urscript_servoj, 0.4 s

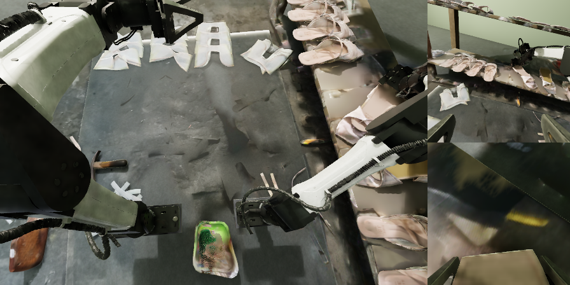R joints -54 147 129 -34 1 -2, 380 -702 242, 36 -50 -79, -79 -61 3, 87. L joints -2 105 85 -4 77 12, 436 10 491, 18 -98 -9, -96 -20 20, 94. Camera 59 -1 745, 29 -6 -95, -7 -100 4
servoj([-0.9345, 2.5651, 2.2492, -0.5929, 0.0093, -0.0312]) # right
rq_move(18) # right
servoj([-0.0317, 1.8300, 1.4838, -0.0705, 1.3385, 0.2071]) # left
rq_move(0) # left

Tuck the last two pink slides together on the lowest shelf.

servoj([-0.9343, 2.5661, 2.2508, -0.5917, 0.0095, -0.0309]) # right
rq_move(0) # right
